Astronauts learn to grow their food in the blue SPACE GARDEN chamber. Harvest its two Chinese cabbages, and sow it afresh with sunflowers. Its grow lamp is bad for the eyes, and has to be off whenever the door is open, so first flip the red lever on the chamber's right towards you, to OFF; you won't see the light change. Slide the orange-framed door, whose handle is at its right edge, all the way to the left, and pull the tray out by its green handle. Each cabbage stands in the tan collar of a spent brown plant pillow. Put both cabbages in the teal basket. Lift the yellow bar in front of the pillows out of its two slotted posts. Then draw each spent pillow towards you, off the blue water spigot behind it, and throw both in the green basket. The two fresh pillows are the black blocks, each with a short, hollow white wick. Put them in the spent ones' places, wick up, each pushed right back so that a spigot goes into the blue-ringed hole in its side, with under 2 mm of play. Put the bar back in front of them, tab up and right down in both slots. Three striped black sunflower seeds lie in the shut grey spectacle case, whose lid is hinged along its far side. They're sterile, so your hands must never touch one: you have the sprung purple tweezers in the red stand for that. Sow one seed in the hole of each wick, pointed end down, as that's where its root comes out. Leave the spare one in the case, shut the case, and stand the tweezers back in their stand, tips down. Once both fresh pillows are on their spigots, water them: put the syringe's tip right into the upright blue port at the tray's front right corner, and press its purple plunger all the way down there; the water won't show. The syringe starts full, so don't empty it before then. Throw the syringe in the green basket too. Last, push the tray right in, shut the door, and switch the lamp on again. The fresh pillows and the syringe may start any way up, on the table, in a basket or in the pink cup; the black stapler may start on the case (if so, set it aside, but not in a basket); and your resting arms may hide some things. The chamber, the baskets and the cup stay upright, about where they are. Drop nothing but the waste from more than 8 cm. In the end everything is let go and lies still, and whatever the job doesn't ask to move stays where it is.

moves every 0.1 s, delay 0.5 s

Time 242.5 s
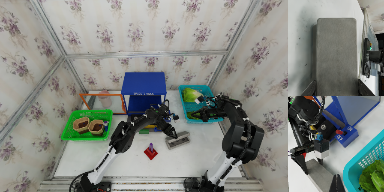C549 R566677360422557527556542571000 L539703335568556452520424439061

L497500496495500501500
L498500497497500501500
hold
hold
hold
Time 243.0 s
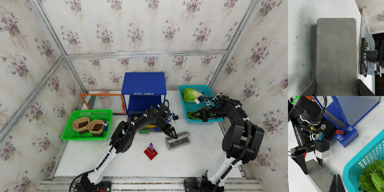C549 R566677360422557527556542571000 L539703334568553450519421442061

hold
L499500501500500501527
L499500501500500501527
L500500502501500500517
L501501503
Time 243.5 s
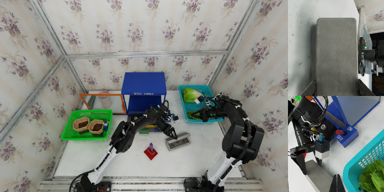C549 R566677360422557527556542571000 L538703334568552448518419444061

L501502502
L501502502
L501501502506500501500
L501501501510500502500
L501501500516500505500
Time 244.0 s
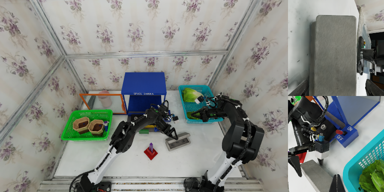C549 R566677360422557527556542571000 L538702333567552447520419445087

L500498499522500507500
L501488500527500507500
L502484501531500507500
L502485505531500507500
L501486508532500506500
L500487510532500506500
L499488511532500507500
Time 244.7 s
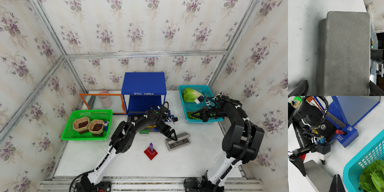C549 R566677360422557527556542571000 L537706333565559452524424439088

L501486512532501506500
L501485512532501506500
L500484512532500506500
L499483513532500506500
L500480512525500503500
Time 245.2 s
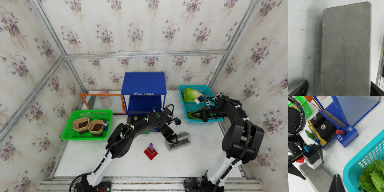C549 R566677360422557527556542571000 L537707332557577471530448420088

L501478512519500500500
L501478511513499499500
L500479509510499498500
L499474513511499499500
L497469518513500499500
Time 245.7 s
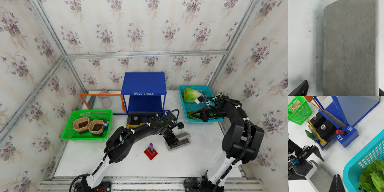C549 R566677360422557527556542571000 L537709332548588494531477408088

L496467522514500500500
L495466525513500500500
L493467529512499500492
L490470531510499500492
L489476531508499500485
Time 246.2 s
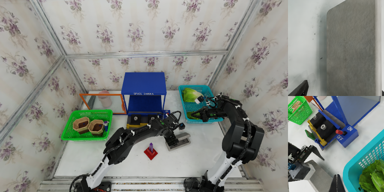C549 R566677360422557527556542571000 L537708334546589502531486406088

L489482529506499500489
L492488520504499501495
L494495511503500501500
L497500505
L497502503
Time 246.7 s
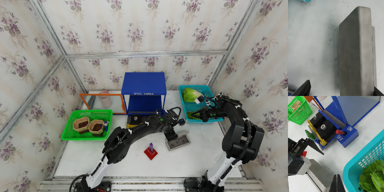C549 R566677360422557527556542571000 L536702342546588510530495405078

L497502503
L497502503
L498495500
L499487497
L502475494
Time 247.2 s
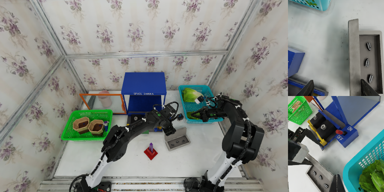C549 R566677360422557527556542571000 L534697347548587514530499405070

L504465490
L505470491
L502481492
L501489492
L501491494
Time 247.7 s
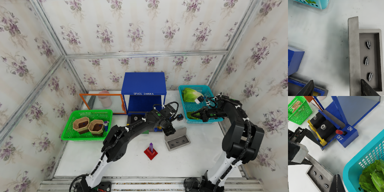C549 R566677360422557527556542571000 L533696347546588513530499405070

L502490496
L503489496
L503489497
L503489498
L502489499
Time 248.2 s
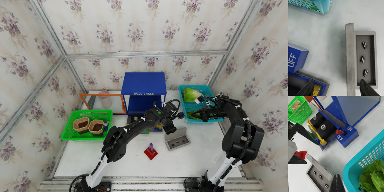C549 R566677360422557527556542571000 L533691347545588514530500405070

L501489501
L501491501
L501495501
hold
L500502500
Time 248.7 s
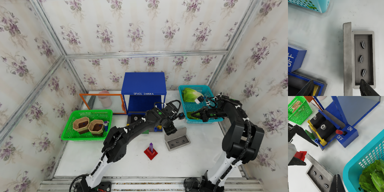C549 R566677360422557527556542571000 L534691345545588514530500405070

L499503500
L499503500
L499503500
L499503500
L500503500
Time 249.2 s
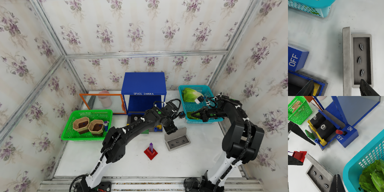C549 R566677360422557527556542571000 L534688346546587515531500405070

L500503500
L500502500
L500503500
L500502500
L500502500
L500502500
R493496496497504498500 L485500501501500497500
R487492491495508497500 L471497502502500493500
R486492490495508497500 L473494501503500492500
R484485489496510496500 L474479511506500486500
R484484490495512495500 L476475515508501483500
R482486488493514495500 L468481510507502483500
R486488491495512496500 L477484509506503485500
R487490492495513495500 L478483509507504485500
R487493492494514495500 L477483508507504484500
R483494489493515495500 L468485506507504484500
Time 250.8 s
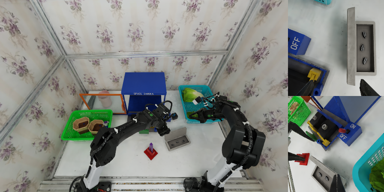C549 R561676357426561527561546564000 L522689344549586517533499406070

R487492492495512496500 L475484507507504486500
R489492493495513495540 L476482507508504485500
R489493493495515495540 L475483505508505484500
R484495489494516495528 L467485503507505484500
R488494491496513496505 L475485505506505487500
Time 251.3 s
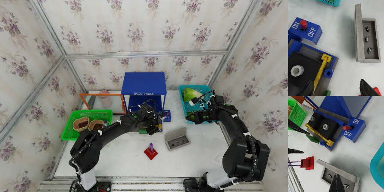C549 R554673352433568530571549550000 L507686346560577521535498406070

R489493493496514495500 L476483504507505486500
R489494494495515495500 L474484502507506485500
R485495490495516494500 L465487500507505485500
R490494492497514496500 L472486502507505487500
R491494493497515496500 L475485501508506487500
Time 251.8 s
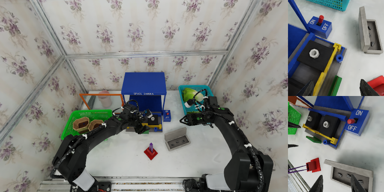C549 R547672347441574531580549536042 L492683349570566526537498407070

R491495493496516495500 L473484499508507486500
R486495490495517495500 L464486499508506485500
R490494492497514496500 L472487499507506487500
R492492492497516496500 L474486497507507487500
R491492492496517495500 L473485496508507486500
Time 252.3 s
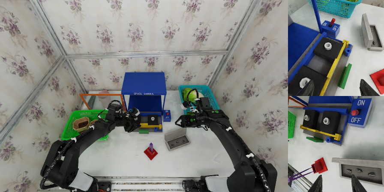C549 R540671343449581530586547521043 L478680352578555531538498407070

R487491489496517495500 L465486496507506485500
R490488493498514496500 L471488496507506488500
R492489494498516496500 L473487495507507487500
R491490494497517496500 L471489495507507486500
R486491491496517496500 L463490496506506485500
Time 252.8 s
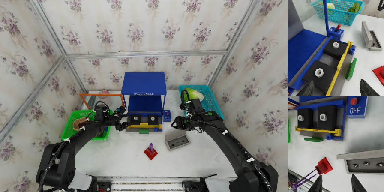C549 R534672338458586528591542504043 L465676354585541533538498407070

R490494494497515496500 L470495497504506487500
R488496492495518495500 L487497495503507491500
R483497488492522493500 L499496495502507493500
R476496483490524492500 L502496496502506495500
R475497481490526492500 L502497497501505496500
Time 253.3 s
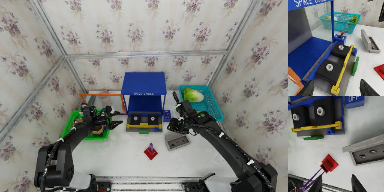C549 R527670333467591526592537489043 L450671356589527537538500408070

R478499480489528491500 L502498498500504496500
R480500479489529491500 L502499499500503496500
R482501481490528491500 L501500499499503497500
R486502482491526491500
R490502485493523492500
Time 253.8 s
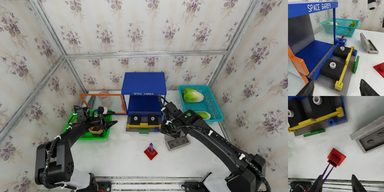C549 R516670327477596519591528470043 L443671355591520536536500407070

R498500491496516494500
R499501493497513494500
R499500494498511495500
R496501494498510496500
R496501494498509496500
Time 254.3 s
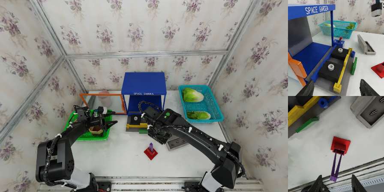C549 R504672319490599507582512443043 L444670355593517532533499406070

R496501494498508496500
R496500495499507497500
R496500494498506497500
R497500494498506497500
R498499496499505498500
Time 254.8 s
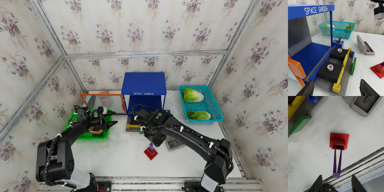C549 R501673316496600502573505432043 L444670355593516532533498405070

R501499496500503498500
R503498497
R503498498
R503498499
R503498499
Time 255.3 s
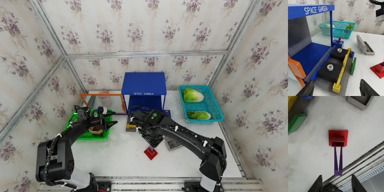C549 R498674315498600499569501427043 L444670355593516532533498405070

R503498499
R502498500
R502498501
R501498502
R501498502
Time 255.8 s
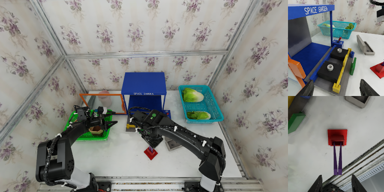C549 R498674314499600498567500426043 L444670355593516532533498405070

R500498501
hold
hold
hold
R498509499
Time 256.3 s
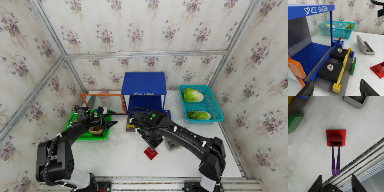C549 R498674314500600499567499426043 L444670355593516532533498405070

R496519497
R496532497
R496539499
R495537502501500503500
R493533504502500504500
R492525505503500505500
R492521504502500505500
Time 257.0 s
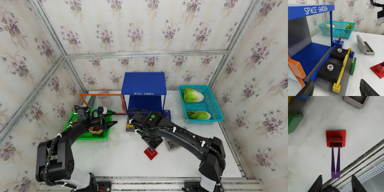C549 R498677313501600498567498426043 L444670355593516532533498405070

R494513503502500504500
R495508502501500503500
R497504501
R498504500
R499504500
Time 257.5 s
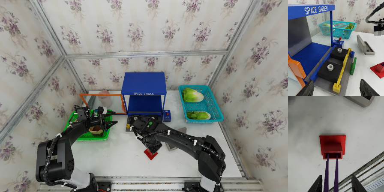C549 R499691312503600498567496426043 L444670355593517532533499406070

R499504499
R500504499500500501474
R500503499500500500474
R500500499500500501486
hold
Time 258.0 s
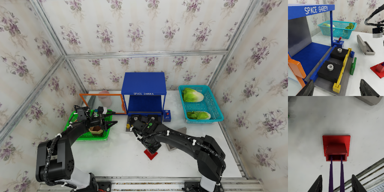C549 R497692313500600499567499426043 L444670355593517532533499406070

hold
hold
hold
hold
R500485499
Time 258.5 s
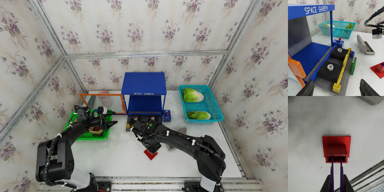C549 R497694313500600499567499426018 L444670355593517532533499406070

R500471500
R502458500
R503451501
R521465505498501499500
R535481510497502498500
R543494513496502498500
R545500515496501498500
R542501515497500499500
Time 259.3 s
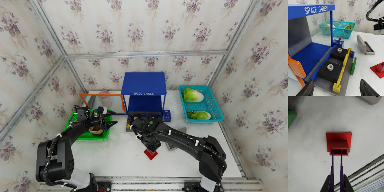C549 R496686314498600500567502426018 L444670355593517532533499406070

R542501516497499500500
R531501512498498500500
R530501512498498501500
R532501513497498501500
R538502515497499501500
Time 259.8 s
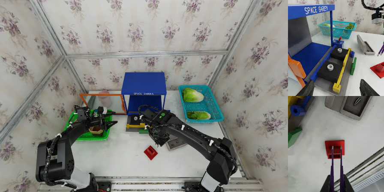C549 R508679319497600499563501422018 L444670355593517532533499406070

R531501513
R531501510498498501500
R533501511497498502500
R540501513497499502500
R533501510497499502500
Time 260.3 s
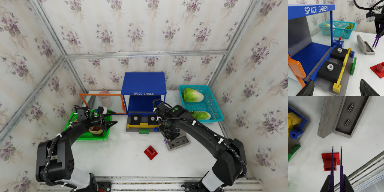C549 R522679325495600497560500420018 L444670355593517532533499406070

R531501507497498502500
R533501506496499503500
R539501508496500503500
R532501506496500502500
R531503504495500503500
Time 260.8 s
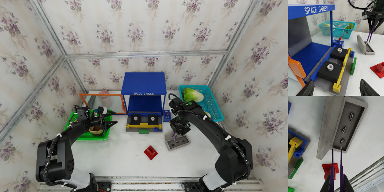C549 R537679331493600496556501417018 L444670355593517532533499406070

R530504503494500504500
R531504504494502504500
R521512503495500503500
R509517501496498502500
R501520500497497502500
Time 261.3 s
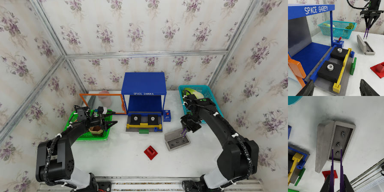C549 R551679335489599495551501414018 L444670355593517532533499406070

R500518501497498502500
R499515503
R499514504
R499515503
R499515503
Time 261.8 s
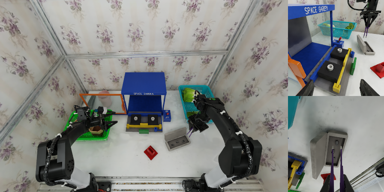C549 R560681335486599492548500412018 L444670355593517532533499406070

R499515503
R500516502
R500515502
R500511503
R500509503
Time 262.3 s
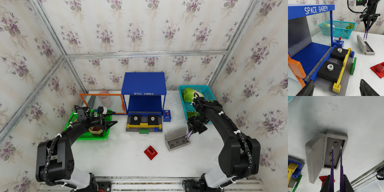C549 R560685334485599491549500413018 L444670355593517532533499406070

R500508503
R500507502
R500507501
R500507501
R500506501
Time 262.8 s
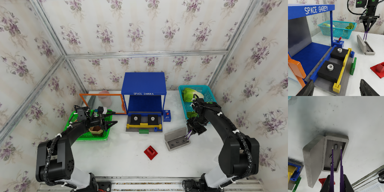C549 R560688334485599492549500413018 L444670355593517532533499406070

R500503501
hold
hold
hold
R498501499500502501500
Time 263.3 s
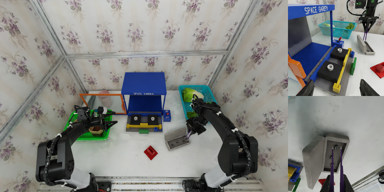C549 R560689335485598490549499413018 L444670355593517532533499406070

R496503498500503502500
R493504497499505503500
R494504496499505502500
R495502498500504502500
R497501498500503501500
R498501499
